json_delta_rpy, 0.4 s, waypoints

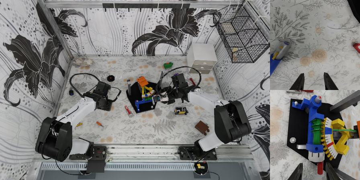R 312 -107 94, 25 59 -77, 85 24 47, 40. L 263 222 72, 30 -7 -95, -23 -97 0, 32. Camera -125 39 903, 52 1 -86, 0 -100 -1

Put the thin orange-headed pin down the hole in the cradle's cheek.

{"right": {"position": {"x": 0.3, "y": -5.6, "z": 9.0}, "rotation": {"roll": 0.4, "pitch": 0.2, "yaw": -1.1}}, "left": {"position": {"x": -38.0, "y": 41.8, "z": -3.6}, "rotation": {"roll": -1.8, "pitch": 18.1, "yaw": 30.8}, "grip": 0.34}}
